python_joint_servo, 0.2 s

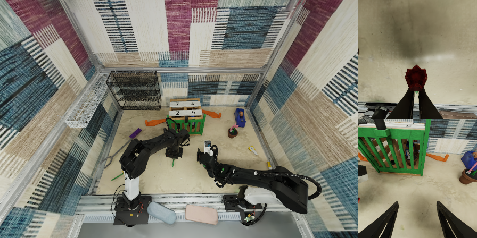R joints 57 72 25 10 46 27, 269 -117 113, 90 7 -43, 9 -100 1, 73. L joints -43 110 80 -65 -1 -34, 247 79 48, -6 7 -100, -16 -99 -6, 6. Camera -124 30 897, 64 1 -77, -1 -100 -2
right.servo_j([0.987, 1.253, 0.444, 0.172, 0.798, 0.471])
right.gripper.move(0.073)
left.servo_j([-0.757, 1.918, 1.400, -1.129, -0.015, -0.586])
left.gripper.move(0.006)

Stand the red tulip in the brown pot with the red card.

right.gripper.move(0.074)
left.servo_j([-0.795, 1.698, 1.201, -0.965, -0.197, -0.716])
left.gripper.move(0.000)
